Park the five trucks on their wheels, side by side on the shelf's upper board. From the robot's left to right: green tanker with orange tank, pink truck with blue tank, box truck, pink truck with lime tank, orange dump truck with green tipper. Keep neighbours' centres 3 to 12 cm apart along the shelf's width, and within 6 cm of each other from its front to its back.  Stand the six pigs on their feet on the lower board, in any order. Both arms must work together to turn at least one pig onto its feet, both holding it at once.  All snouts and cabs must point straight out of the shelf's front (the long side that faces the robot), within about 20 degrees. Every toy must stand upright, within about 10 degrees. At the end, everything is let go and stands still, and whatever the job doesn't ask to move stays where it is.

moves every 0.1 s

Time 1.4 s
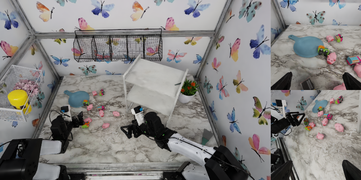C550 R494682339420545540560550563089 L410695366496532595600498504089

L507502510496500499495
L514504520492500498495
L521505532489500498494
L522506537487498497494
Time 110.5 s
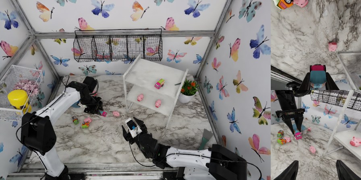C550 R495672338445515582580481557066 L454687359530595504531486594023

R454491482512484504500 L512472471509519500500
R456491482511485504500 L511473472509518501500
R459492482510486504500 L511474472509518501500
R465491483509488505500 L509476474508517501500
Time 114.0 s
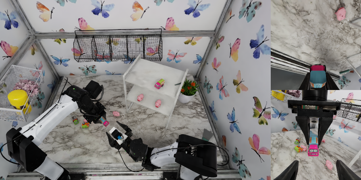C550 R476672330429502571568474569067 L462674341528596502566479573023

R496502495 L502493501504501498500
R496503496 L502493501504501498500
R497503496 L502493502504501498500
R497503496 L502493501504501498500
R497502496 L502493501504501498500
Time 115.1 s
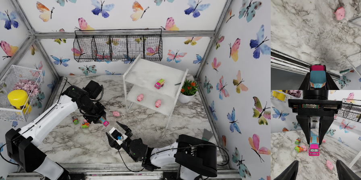C550 R476672330429502570568474569067 L462674340528596503566478572023

R488506508492498500500 L499502502499499500500
R484507513492498499500 L499502501
R484511514493498498500 L500502501
R486515512494498497500 L500502501
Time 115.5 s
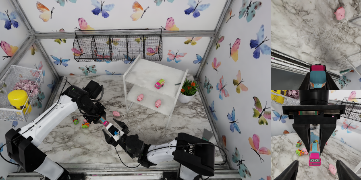C550 R471670334428503570567478571067 L462674340528596503566478572023

R488515509496498497500 L500502501
R489511507497498498500 L500502501
R491508507497498499500 L500502501
R492507506498498499500 L500502501
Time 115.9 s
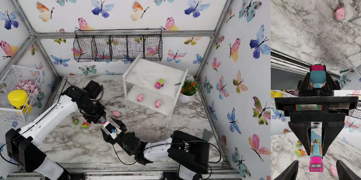C550 R468671336428505569567479571067 L462674340528596503566478572023

R493507506
R492508506498499499500
R493508505
R495507503
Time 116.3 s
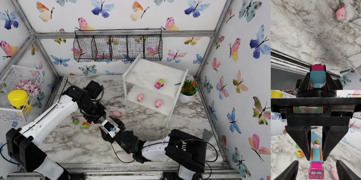C550 R466671338428505569566479572067 L462674341528596502566479572023

R497507502
R498507501
R499507501
R499508501
R499508501498499498500
R499508501
R499508501
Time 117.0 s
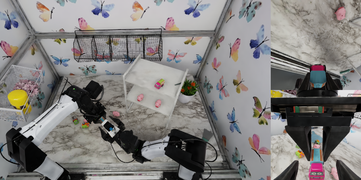C550 R466672338427506569566479572067 L462674341528596502566479572023

R499507501
R499507501
R499506501
R499506501
R499506501
R499506501
R499506501
R499505501
R499505501
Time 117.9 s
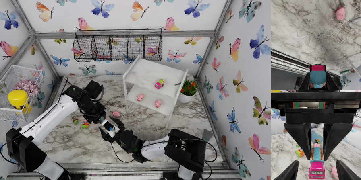C550 R465673338427507568566479572067 L462674341528596502566479572023

R499503500
hold
hold
hold
R500501500499500500460
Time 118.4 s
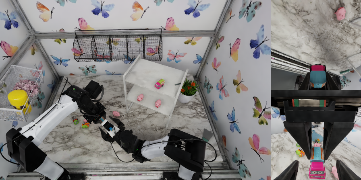C550 R465673338427507568565479573058 L462674341528596502566479572023

R500501500499500500460
R500501500500500500471
R500500500500500500492
R500500500500500501494
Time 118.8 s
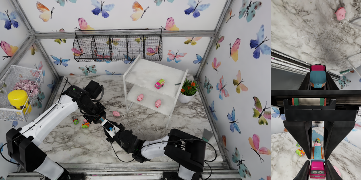C550 R465673338427508568565479573026 L462674341528596502566479572023

R500500500500500501495
R500500500500500501495
R500500500500500500505
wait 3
R500500500500500500507 L500499500500500500520
L500499500500500500520
L500499500500500500512
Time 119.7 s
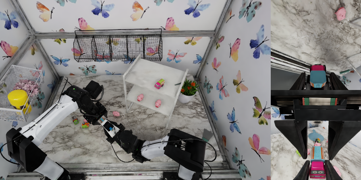C550 R465673338427508568565479573026 L462674341528596502566479572042

hold
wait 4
R508496493500502501500 L495489501
R517492485500503501500 L490479502
R525480487499509502500 L478483507500502503500
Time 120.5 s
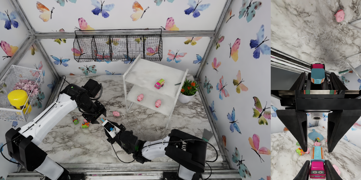C550 R467673336428509569566479572026 L460671342528596503565479573042

R530467492499514503500 L468494510499505506500
R526466499499515503500 L469504507497506507500
R526470506498517502500 L469514508496508509500
R525473509497519500500 L469516511497509509500
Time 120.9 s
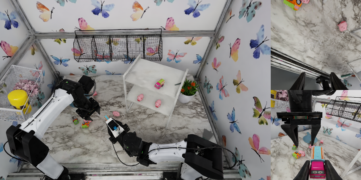C550 R473662336436506577575483564026 L450673346522597499567485573042

R524473509497519500500 L469517512498509509500
R526468509497520501500 L467519514499508509500
R528467510497520501500 L467520514499509509500
R527471509497519501500 L468520514499509509500
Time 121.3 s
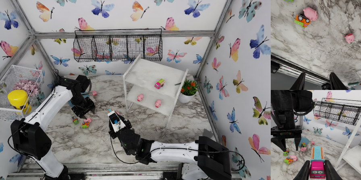C550 R478652339450506587585486550026 L440679350514599496570493571042

R529472511497520501500 L467523515498509509500
R530473512497520501500 L466525516498509510500
R529475512497519500500 L468523515498508510500
R531474514497520501500 L466524515498508510512
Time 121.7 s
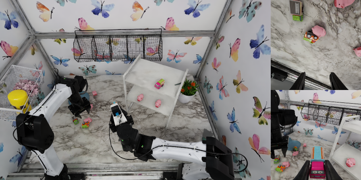C550 R483644343465508593593489536026 L430686355506599492574501567044

R532474515497521501500 L465524516498509510512
R531476515498520501500 L467522516498508509506
R532478516498521501500 L466523517498508510500
R531482517497521500500 L466522519499509510500
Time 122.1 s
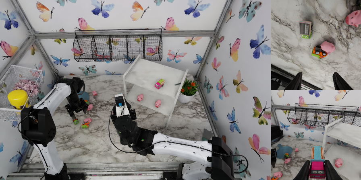C550 R489635347479508597597493522026 L421693359498599488576509564053

R528485517497520499500 L467519519500509510500
R529487520496521499500 L465518521500508510500
R531489522496522499500 L464518522500508510500
R527492519496519499500 L470514520500507509500
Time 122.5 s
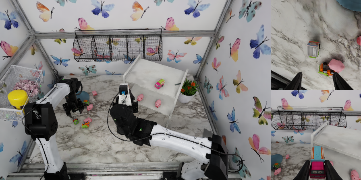C550 R496627356500511599600498500026 L409701364489598485578518560053

R529491520496520499500 L481508513500506507500
R530491522496522499500 L491501508501505504500
R526494518497518498500 L497497505501504503500
R526496516497518498500 L498497504501504502500
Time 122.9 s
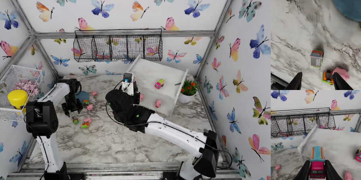C550 R502623364517514598598501483026 L406703366485598485579521558053

R524499513496516497500 L498497504501503502500
R523495514497516498500 L499497503501503502500
R523498512497514497500 L499497503501502501500
R521500508497512496500 L499497503
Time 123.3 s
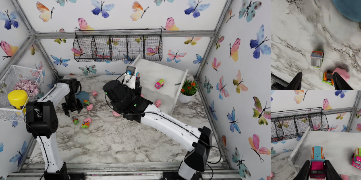C550 R506621370528517594596502471026 L406703366485598485579521557053

R517500505497511496500 L499497503
R515499504498510496500 L499497503
R515500503498509496500 L499497503
R516501502498508495500 L499497503
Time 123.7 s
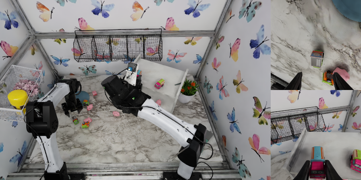C550 R508620372534519592594503465026 L406703366485598485579521557053

R515499503499508495500 L499497503
R514498502499508496500 L499498503
R511498500500507496500 L499498502
R510499498500505495500 L500499501
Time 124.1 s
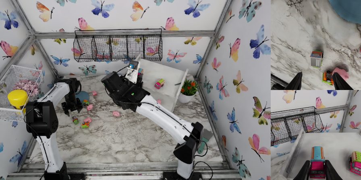C550 R510620374538521590592503461026 L406703367484598486580521557053

R510500496500504494500
R509500496500504495500
R509500496500504495500
R509500497500504495500
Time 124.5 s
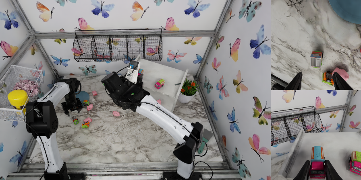C550 R510620374538521590592503461026 L406703367484598486580521557053

R509499497500504495500
R508499497500504495500
R508499497500504495500
R508498497501504495500
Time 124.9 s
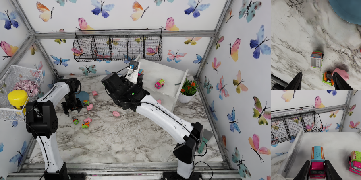C550 R510620374538521590592503461026 L406703367484598486580521557053

R508498497501504495500
R507498497501504495500
R507498497501504495500
R507498497501503495500
R507499497501503495500
R507499497501503495500
R508498497500503495500
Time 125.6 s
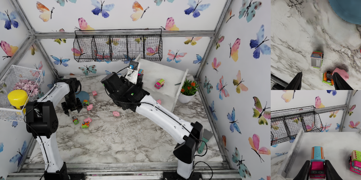C550 R510621374538521590592503460026 L406703367484598486580521557053

R508497497500503495500
R508497496500503495500
R508497496500503495500
R508496496500503495500
R508496497500503495500
R508496497501503495500
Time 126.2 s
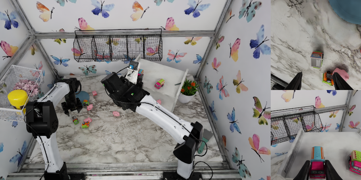C550 R510621374538521590592502460026 L406703367484598486580521557053

R508496497501503495500
R508497497501503496500
R508497496500504495500
R508498496500504495500
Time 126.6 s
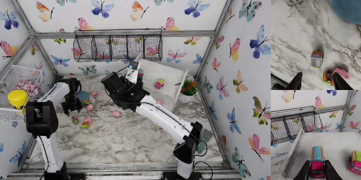C550 R510620374538521590592503460026 L406703367484598486580521557053

R512501503500503495500 L501508498500503501500
R515505510500502495500 L502517498500506501500
R516511514500502496500 L500524497500505501500
R515508512 L498526497500504501500
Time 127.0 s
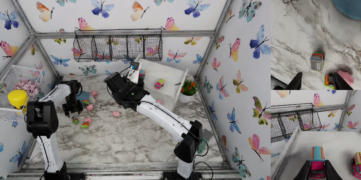C550 R513626379541521589591498458026 L406707365483597485581523553053

R511501506 L497521500
R508499501503499501500 L496518501
R507498499 L497515501
R508500498 L498514500
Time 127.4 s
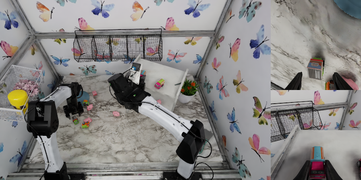C550 R513629381540520589591499459026 L405711365482597486582523552053

R508500499 L498513499
R508497498 L498511498
R507497496 L497511498
R507498495 L497511498
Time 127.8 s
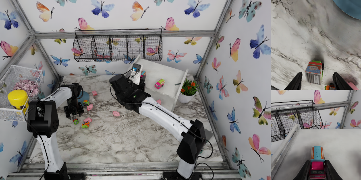C550 R514631382540520589591501459026 L405712366482597487583522552053

R508501494 L497513497
R507500494 L497511497
R507500495 L497509497
R507500495498500496500 L497506498
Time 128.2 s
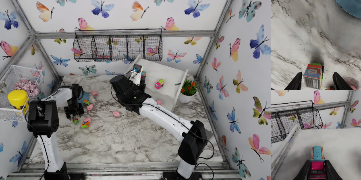C550 R514631382540519590591503459026 L405714365482597487583522552053

R507500495498500496500 L497506498
R507500495498500496500 L497506497
R507500495498500496500 L497506497
R507500495499500497500 L497505497
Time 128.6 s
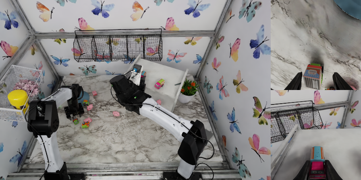C550 R514631382540519590591503459026 L405714366482598487583522552053

R507500495499500497500 L497505497
R507500495499500497500 L497505497
R507500495498500496500 L497505497
R507500495498500496500 L497505497
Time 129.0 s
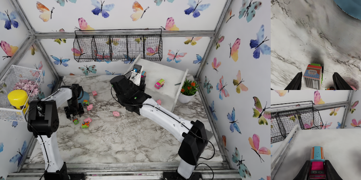C550 R514631382539519590591503459026 L405714366482598487583522552053

R507500495498500496500 L497505497
R507500495498500497500 L498505497
R507500495498500497500 L499504498
R507500495498500497500
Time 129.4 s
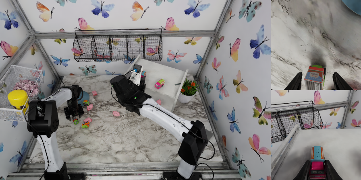C550 R514631382539519590591503460026 L404715365482597486582523552053

R507500495498500497500
R507500495498501497500
R507500494498500497500
R507500495498501497500
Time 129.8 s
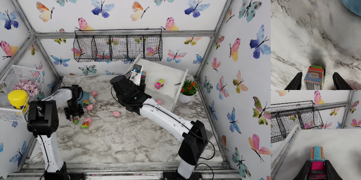C550 R514631382539519590592503460026 L404715365482597487582522552053

R507500495498501497500
R507500495498501497500
R507500495498501496500
R507500495499501497500
R507500495499501497500
R507500495499501497500
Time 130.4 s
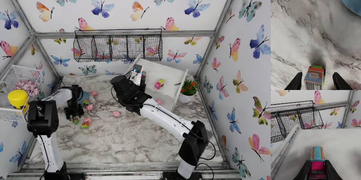C550 R514631382539519590592503460026 L404716365482597487582523552053

R507500495498501496500
R506500496498501496500
R506500496498501496500
R506500496498501496514 L500500500500500500469
R506500496499501496514 L500499500500500500469
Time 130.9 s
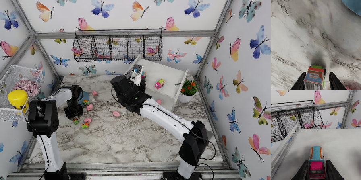C550 R514631381539519590592503460030 L404716365482597487582523552040

R506500496499501497509 L500500500500500500483
R506499496
R506496497
R505496497
R505496497 L499501500500500500507
R505496496
R505496496
R505496496
R505496496
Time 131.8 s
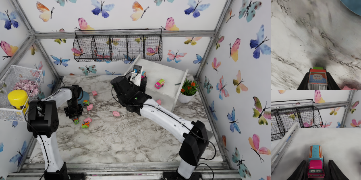C550 R514632381539520590592500460039 L405715365482597487583522552026

R505496496
R504496497
R503497498
hold
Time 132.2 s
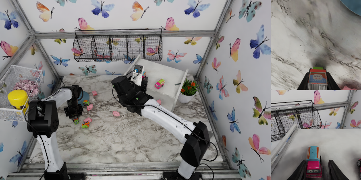C550 R515631381539520590592501460039 L405715365482597487583522552026

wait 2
R497489493 L501488500
R492477486 L502475501
R485473477501499497500 L508462502501500499500
R476477471501497497500 L513450503503501498500
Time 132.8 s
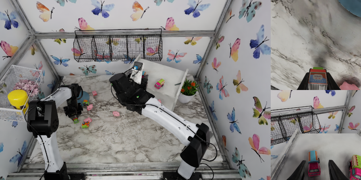C550 R514623376538518591592501461039 L404712365482597486583523551026

R474493472500496494500 L517448502504501497500
R473508475500494492500 L527449500506502494500
R473520479501493491500 L537451499508503491500
R471527479502491491500 L543454499510504489500
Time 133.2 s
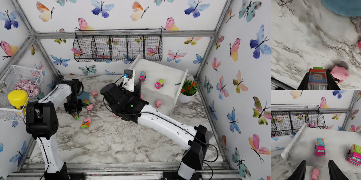C550 R506627368532516593595490469039 L410703366484598489585519549026

R469523479504490493500 L546456500511504488500
R468516480506489496500 L547456502512504487500
R468513481507489497500 L547456502513504486500
R466513482507489498500 L548456502513504485500
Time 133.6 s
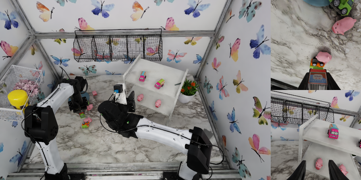C550 R497638360522512597596479481039 L421695366493600497589508545026

R465514484506489498500 L548455502514504485500
R464515484506488498500 L548455504514504485500
R463519487505487497500 L549454505515504485500
R459525488505486495500 L549454506515504484500
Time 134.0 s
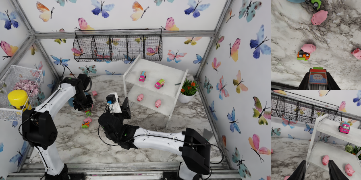C550 R489644355512507599596474490039 L433688366502600506591496540026

R456529490504485493500 L549453505515504484500
R454531491504484493530 L547453505515504484500
R454530492504483493530 L545454505515503485500
R454529493504482494516 L544455504514503485500
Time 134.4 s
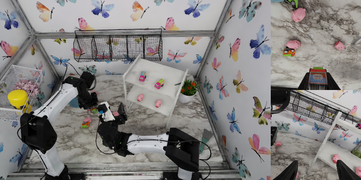C550 R479654352501504600593463501068 L444682367511598514592485535026

R454530494504482494500 L533461504512502487500
R455530495504482494500 L523467504510501489500
R458528495503483494500 L515471503508500492500
R464524495503485495500 L513473502507500493500
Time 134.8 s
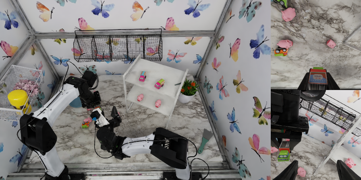C550 R469663352488503599589455512068 L448680367515597517592480534026

R468519495502487497500 L512473502507501493500
R472516495502488498500 L511473502507501493500
R474515496502489499500 L511474502507501493500
R476513496502490500500 L512474502507501493500
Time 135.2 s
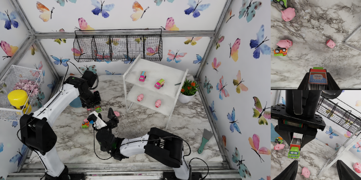C550 R465667352482502598586451517068 L449680367516597517592479534026

R478512496502491500500 L512474502507501494500
R479511496501492500500 L511474502507501494500
R480510497501492500500 L511474502507501494500
R480510497501492500500 L511474502507501494500
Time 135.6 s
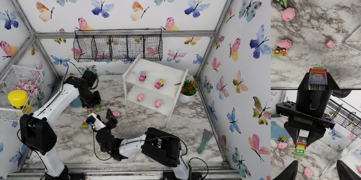C550 R462670351477503597583448521068 L449679368516597517592479534026

R481508497501493501500 L511474502507501494500
R483506497501494502500 L511474502507501494500
R485504497501495503500 L510474502507501494500
R486502498501495503500 L510474502507501494500
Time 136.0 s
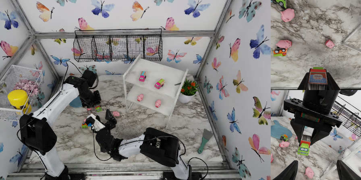C550 R461672351476503597582447522068 L449678368517597518592478534026

R486502498501496503500 L509477501506500494500
R486502498501496503500 L508481500505500495500
R487502498501496503500 L508483500504500495500
R487503498501496503500 L508483500504501495500
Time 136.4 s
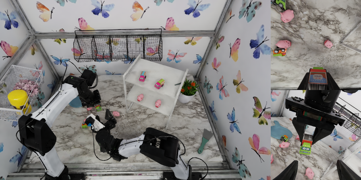C550 R461671351475503597582447522068 L449677368517597519591477534026

R487503498501496503500 L508483500504501495500
R487503497501496503500 L507483500505501496500
R488503497501496503500 L507483500505501496500
R488502498501496503500 L507483500505501496500
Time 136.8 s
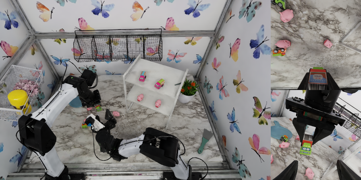C550 R461671351475502597582447522068 L449677368518597519591477534026

R488503497501496503500 L507483500505501496500
R488503497500496503500 L507484501504501496500
R488503497500496503500 L507484500504501496500
R488504497500496503500 L507485501504501496500
